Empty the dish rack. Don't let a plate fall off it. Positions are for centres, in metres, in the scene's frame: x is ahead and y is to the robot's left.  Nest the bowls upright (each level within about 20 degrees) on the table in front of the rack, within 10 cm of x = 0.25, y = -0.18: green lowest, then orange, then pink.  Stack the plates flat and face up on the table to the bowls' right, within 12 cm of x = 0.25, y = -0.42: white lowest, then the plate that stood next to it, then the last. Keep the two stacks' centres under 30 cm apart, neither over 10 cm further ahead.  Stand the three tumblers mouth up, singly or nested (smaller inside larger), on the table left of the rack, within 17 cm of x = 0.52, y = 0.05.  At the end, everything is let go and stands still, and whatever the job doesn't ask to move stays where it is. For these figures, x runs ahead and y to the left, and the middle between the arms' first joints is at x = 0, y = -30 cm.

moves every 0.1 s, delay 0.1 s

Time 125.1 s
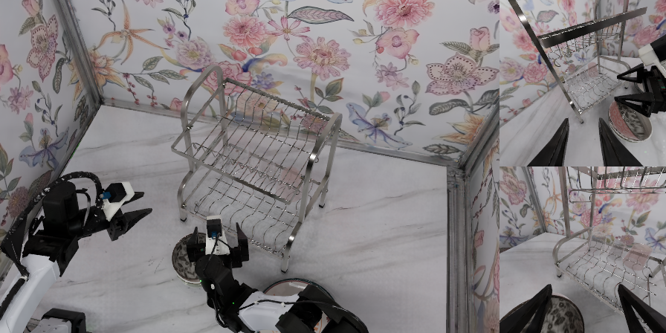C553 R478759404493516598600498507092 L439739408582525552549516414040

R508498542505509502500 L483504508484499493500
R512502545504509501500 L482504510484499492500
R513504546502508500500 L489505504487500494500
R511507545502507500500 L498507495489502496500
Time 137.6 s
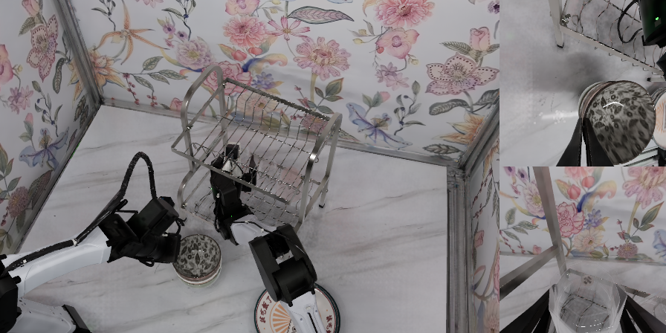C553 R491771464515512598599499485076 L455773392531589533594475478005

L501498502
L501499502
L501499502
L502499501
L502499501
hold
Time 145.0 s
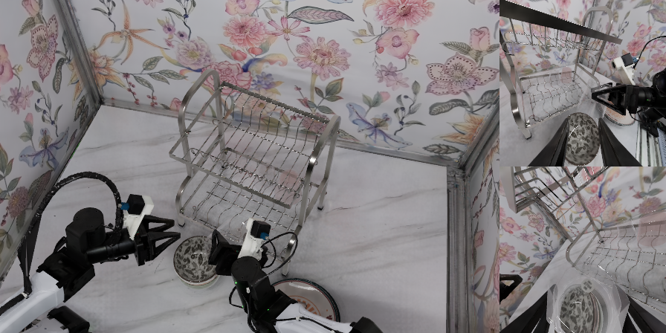C553 R488753393470522593581557512076 L461742390592518536539476411039

R498466498501503534500 L511497496508506494500
R499466498501504535500 L512498494508507493500
R499465498501504535500 L512502494507506494500
R499466498500504536500 L512501493507506494500
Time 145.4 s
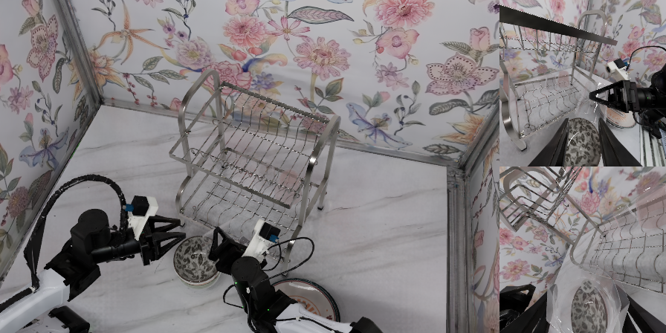C553 R488753393470523593566575503076 L464742390593513533535480409039

R499466498502503532500 L510499494506506494500
R499466498498506544500 L506499496505504495500
R499466498493508558500 L503500496503503497500
R499465499489510570500 L502501495502503497500
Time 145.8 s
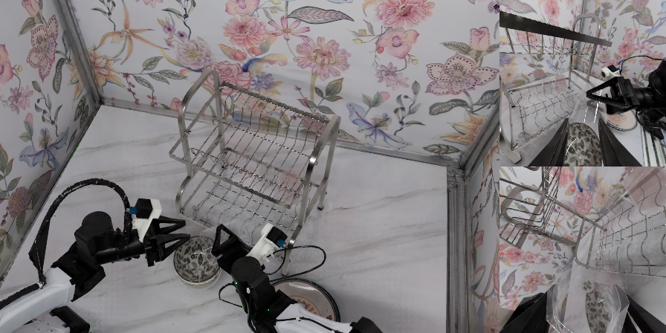C553 R487753393470523593540591491076 L466741389595509531532482407039

R500465499487511576500 L502502495501503498500
R500465499492508559500 L502502495501503498500
R500466499499505540500 L502503496
R500466499504503525500 L502502497
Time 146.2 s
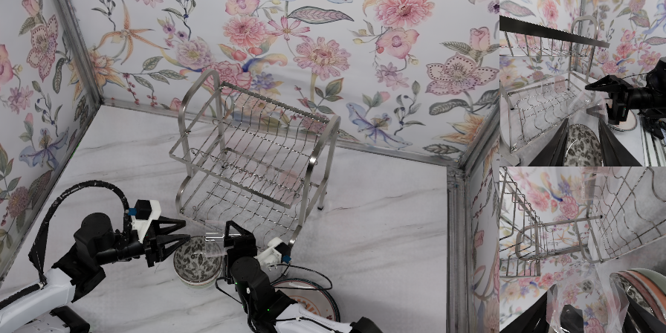C553 R487753393469523592489596473076 L466742388595507530531483406039

R500466499507501517500
R500466499508501513500
R500466499509500511500
R500469499508500508500
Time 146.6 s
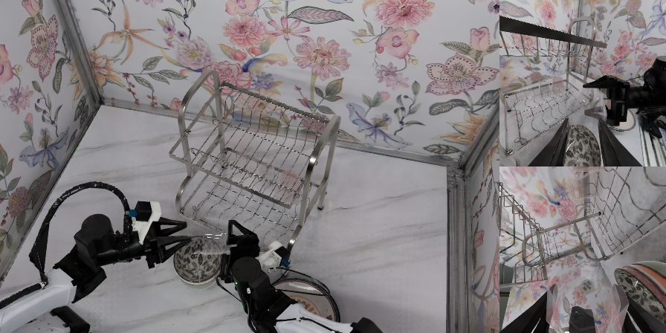C553 R487750393469520593479594473076 L466741388596506529529483406039

R500476499507500506500 L499502501
R499487500504500503500 L499502501
R499495500 L499502501
hold
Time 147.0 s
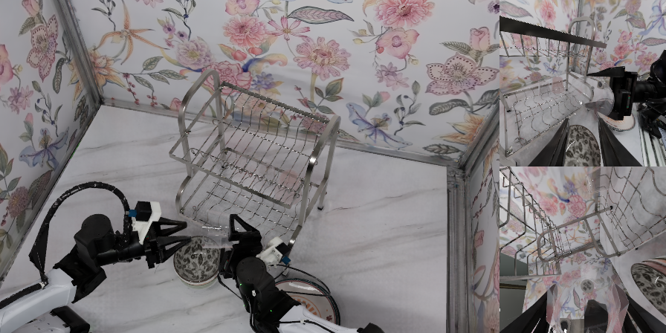C553 R488744393468512594474594479076 L466741388596506529529483406039

hold
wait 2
R494501496500498499500 L501501500
R489501492500496499500
R483501488500495499500 L502502500
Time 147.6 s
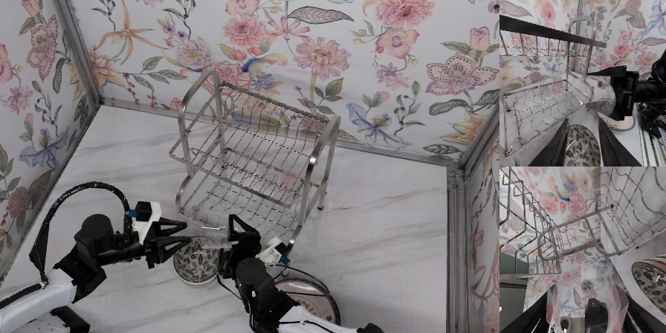C553 R486744391466512593474594478076 L466742388596506528529483406039

R482501487500494499500 L501502501500499500500
R485501489500495499500 L502502501
R489501492500496499500 L502500501501498500500
R491501493500497499500 L502498502
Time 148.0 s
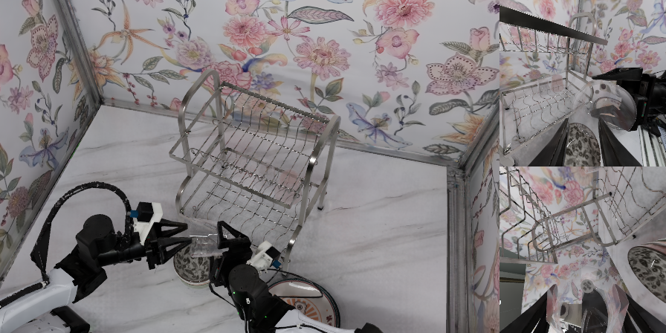C553 R480744387460512591475594477076 L467743388596508528529482406039

R492501494 L501497503502497499500
R492501494500497499500 L501497503502497499500
R495501496 L501498503502497499500
R496501497 L501497503
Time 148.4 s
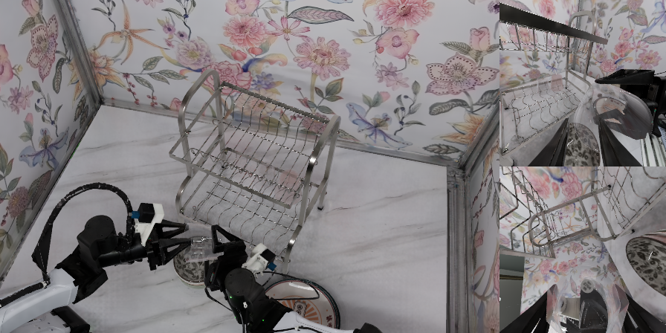C553 R478744385458512590476594476076 L467744387596508528529482406039

R494501496500498499500 L500497503
R495501496 L500496503
R497500498 L500496503
L500496502
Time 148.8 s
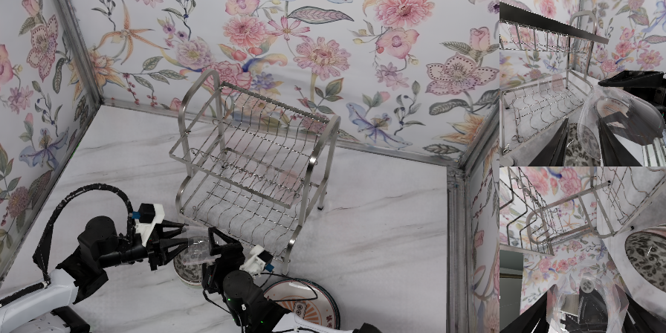C553 R476744384456512589477594475076 L467744388595507530531483406039

L500497502501499500495
L500498501501500500495
L500499500500500500490
L500499500500500500490
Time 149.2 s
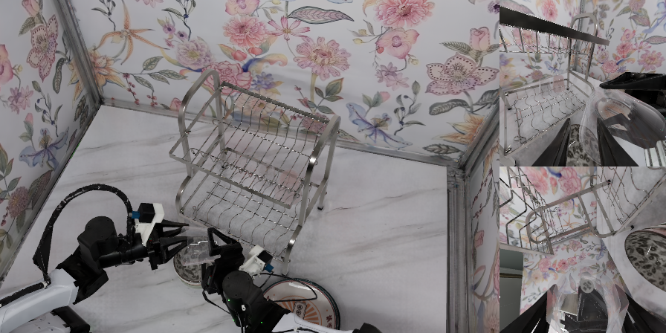C553 R476744384456512589477594475076 L467743388595507531531483407032

L500499500500500500490
L500499500500500500490
L500499500500500500490
L500499500500500500490
